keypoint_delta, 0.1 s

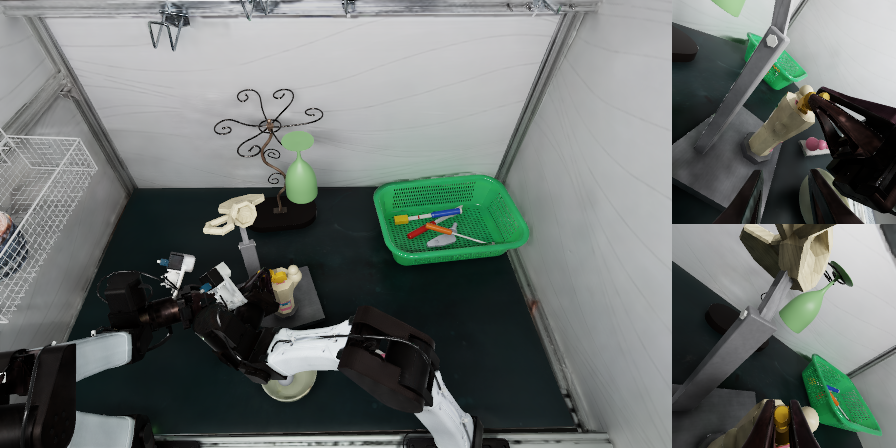R -156 692 450, 13 8 99, 72 -70 -4, 12. L -244 733 423, 90 15 41, 40 -64 -65, 38. Camera 878, 0 76 65, 100 0 0

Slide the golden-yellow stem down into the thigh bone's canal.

R500504500507494499490510501 L500500500502497497498503503
